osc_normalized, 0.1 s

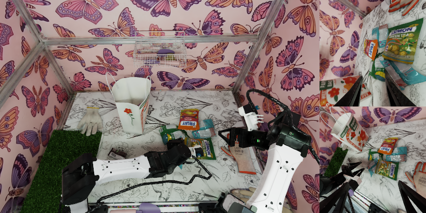R 223 -303 315, 59 52 -62, 30 -85 -42, 94. L 254 -135 163, 75 -41 -51, -62 -18 -76, 45. Camera -112 -30 898, 63 -1 -78, -2 -100 0

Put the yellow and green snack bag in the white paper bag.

[0.000, 0.000, 0.000, 0.000, 0.000, 0.000, -1.00, -0.030, -0.050, -0.067, 0.050, -0.039, -0.049, 0.03]
